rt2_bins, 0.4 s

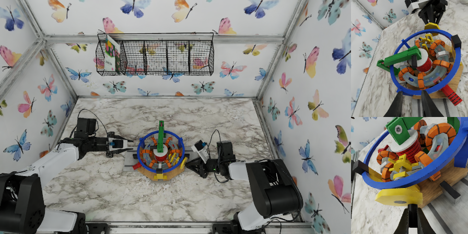R 261 -123 67, 23 86 -46, 79 -44 -43, 13. L 300 135 173, 25 -86 -44, -87 0 -49, 27. Camera -122 -60 883, 63 0 -78, 0 -100 0

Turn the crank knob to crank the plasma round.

0 134 125 133 128 129 128 234 128 128 128 128 128 128 180
